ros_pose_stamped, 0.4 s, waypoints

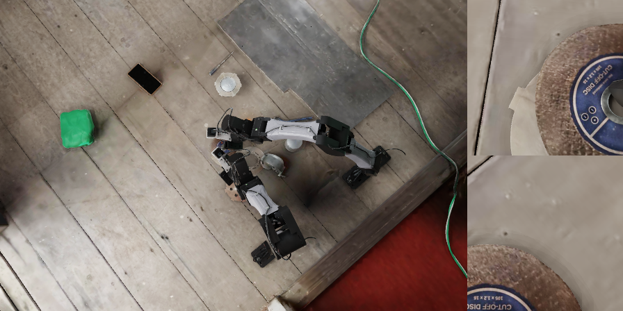R 435 134 10, 35 41 -84, 76 -65 0, 53. L 361 190 8, 64 5 -77, 10 -100 1, 0. Camera 167 309 1461, 13 -11 -98, -63 -78 0
right_pose: {position: {x: 0.4351, y: 0.1338, z: 0.0099}, orientation: {x: -0.870, y: -0.404, z: -0.257, w: 0.118}}
right_gripper: {position: 0.0528}
left_pose: {position: {x: 0.3606, y: 0.1900, z: 0.0082}, orientation: {x: -0.938, y: -0.047, z: -0.342, w: 0.012}}
left_gripper: {position: 0.0000}

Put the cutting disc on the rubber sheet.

right_pose: {position: {x: 0.4342, y: 0.1313, z: 0.0096}, orientation: {x: -0.872, y: -0.403, z: -0.253, w: 0.117}}
right_gripper: {position: 0.0521}
left_pose: {position: {x: 0.3585, y: 0.1905, z: 0.0053}, orientation: {x: -0.941, y: -0.047, z: -0.336, w: 0.012}}
